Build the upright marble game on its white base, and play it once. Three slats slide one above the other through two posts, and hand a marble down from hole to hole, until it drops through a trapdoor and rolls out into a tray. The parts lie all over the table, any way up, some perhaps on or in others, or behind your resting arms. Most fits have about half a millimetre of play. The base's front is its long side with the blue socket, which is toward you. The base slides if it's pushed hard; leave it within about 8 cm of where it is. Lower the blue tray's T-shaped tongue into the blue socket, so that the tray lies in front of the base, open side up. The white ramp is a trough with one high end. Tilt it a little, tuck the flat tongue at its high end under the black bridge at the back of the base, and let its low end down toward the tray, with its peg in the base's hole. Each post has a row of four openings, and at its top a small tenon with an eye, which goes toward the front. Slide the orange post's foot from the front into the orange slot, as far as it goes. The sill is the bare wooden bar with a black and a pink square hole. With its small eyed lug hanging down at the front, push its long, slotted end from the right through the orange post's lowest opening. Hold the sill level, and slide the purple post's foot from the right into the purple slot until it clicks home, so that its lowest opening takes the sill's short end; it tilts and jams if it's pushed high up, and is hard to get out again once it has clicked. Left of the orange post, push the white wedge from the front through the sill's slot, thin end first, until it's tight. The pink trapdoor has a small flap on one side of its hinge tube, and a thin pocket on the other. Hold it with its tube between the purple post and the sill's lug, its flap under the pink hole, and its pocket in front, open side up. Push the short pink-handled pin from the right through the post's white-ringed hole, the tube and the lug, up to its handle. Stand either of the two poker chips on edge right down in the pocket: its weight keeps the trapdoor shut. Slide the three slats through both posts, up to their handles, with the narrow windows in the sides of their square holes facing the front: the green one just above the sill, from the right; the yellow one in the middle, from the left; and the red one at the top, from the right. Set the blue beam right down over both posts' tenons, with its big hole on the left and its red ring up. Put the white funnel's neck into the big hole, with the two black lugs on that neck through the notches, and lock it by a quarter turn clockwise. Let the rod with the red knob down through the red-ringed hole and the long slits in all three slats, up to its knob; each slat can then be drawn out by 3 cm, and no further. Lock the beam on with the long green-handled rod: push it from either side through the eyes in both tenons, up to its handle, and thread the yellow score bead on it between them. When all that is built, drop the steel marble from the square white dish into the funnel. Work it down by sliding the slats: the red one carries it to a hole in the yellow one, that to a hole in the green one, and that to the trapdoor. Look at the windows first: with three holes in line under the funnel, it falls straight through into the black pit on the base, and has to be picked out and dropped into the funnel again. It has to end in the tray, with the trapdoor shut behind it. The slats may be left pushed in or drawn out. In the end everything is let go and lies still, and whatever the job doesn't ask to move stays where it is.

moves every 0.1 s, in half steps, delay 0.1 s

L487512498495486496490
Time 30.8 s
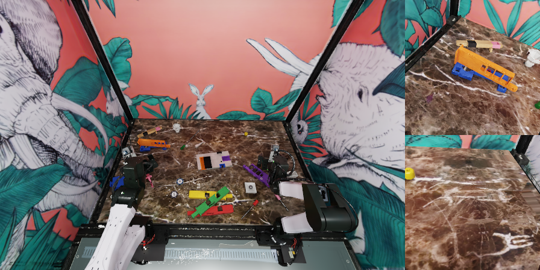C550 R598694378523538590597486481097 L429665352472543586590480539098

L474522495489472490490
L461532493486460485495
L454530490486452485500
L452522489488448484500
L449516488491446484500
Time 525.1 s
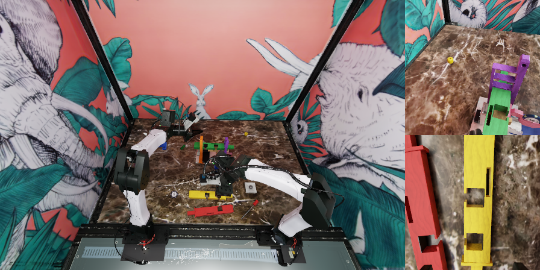C550 R521692326471596498502503600059 L501663394592531523525499403000

R520512511504504491500
R519510509505502492500
R518510508503502494500
R517510509503502494500
R517508509503502494500
R516508507503502494500
R507536508503504494500
R501566509503504494500
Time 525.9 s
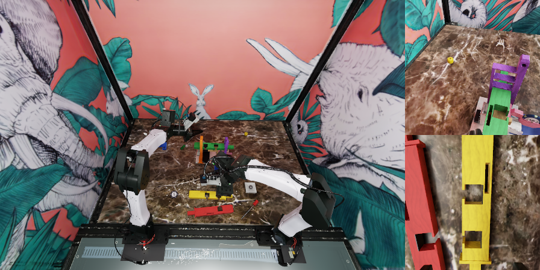C550 R521693326472596499502502600059 L501663394592531523525499403000

R495586512503504494500
R491582512503504494500
R486562515506504499500
R489536516507506500500
R495530515507506500500
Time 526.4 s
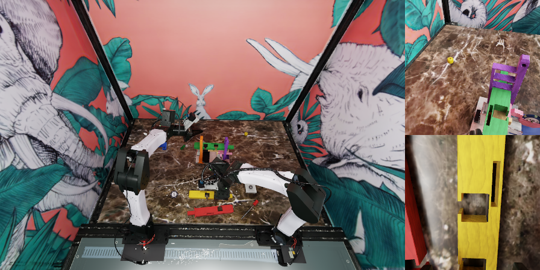C550 R520707326474597497501503600059 L501663394592531523525499403000

R497530511506506499500
R500536507504506495500
R504530507503506494500
R507526508504506495500
R507522508504506495500
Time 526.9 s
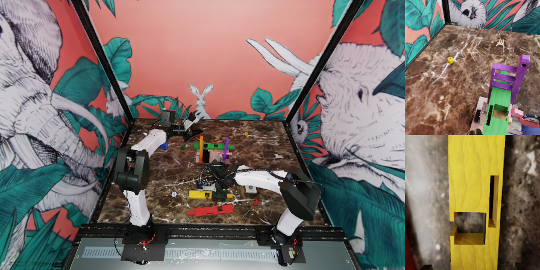C550 R517711327473596499502502600059 L501663394592531523525499403000

R509526507502504496500
R506528506501504495500
R508530505501504495500
R509524504501504495500
R511516503501504495500
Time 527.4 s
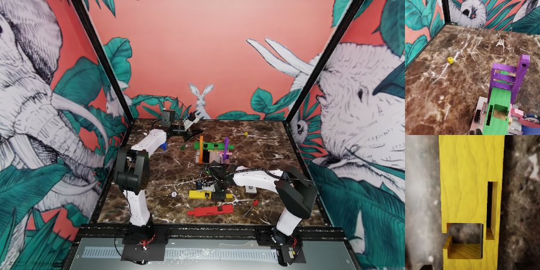C550 R517714327472596499502501600059 L501663394592531523525499403000

R511512503501504495500
R511512503501504495500
R511510503501504495500
R511510503501504495500
R513512502501504495500
R512512500501504495500
R512512500501504495500
R513510502500504493500
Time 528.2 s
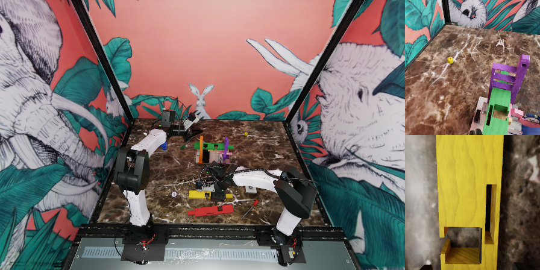C550 R516714328472596500502501600059 L501663394592531523525499403000

R513510502500504493500
R513510502500506493500
R513510502500506493500
R513510502500504493500
R514510504501504495500
R514510504501504495500
R514510504501504495500
R514510504501504495500
R515510503500504493500
R514508504501504495500
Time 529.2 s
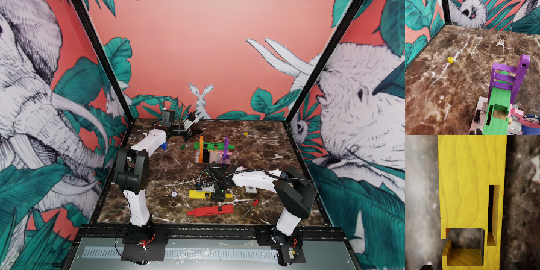C550 R516715327472596500502501600059 L501663394592531523525499403000

R511506503501504495500
R508506502500504496500
R508504502
R508504502
R508504502
R508504502
R511508503
R514510504
R511510503
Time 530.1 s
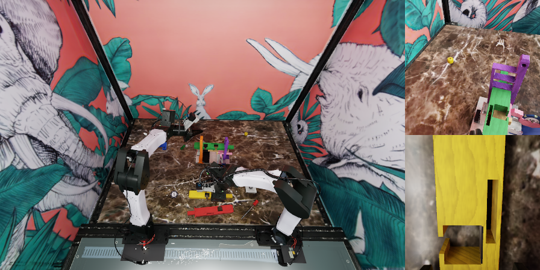C550 R517715327473596500503500600059 L501663394592531523525499403000

R508508502
R505504504
R505502504
R505502504
R503502505
R503502505
R505502504
R503502505
R503502505
R503502505
R503502505
R505502504
R503502505
R502502503
hold
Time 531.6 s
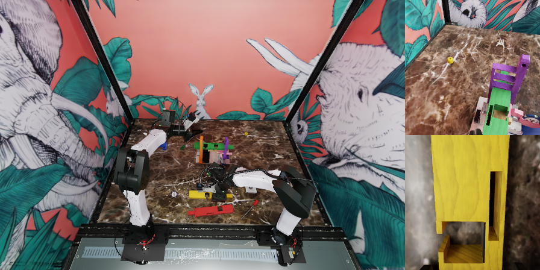C550 R518716327475597500503501600059 L501663394592531523525499403000

hold
R496498500
R492494498
R492494498
R493492500
R494492501
R494492501
R494492501
R494492501
R494492501
R494494501
R496496500
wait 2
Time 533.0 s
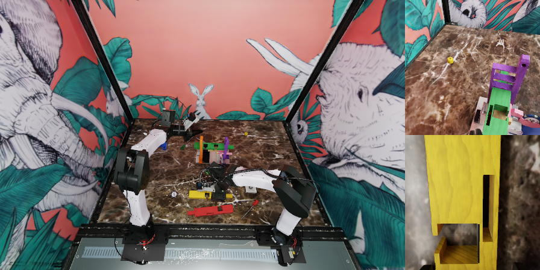C550 R518716328475597501504501600059 L501663394592531523525499403000

hold
R499498498500498500463
R497498499500498500463
R497498499500500500480
R497498499500500500487
R497500499501500502487
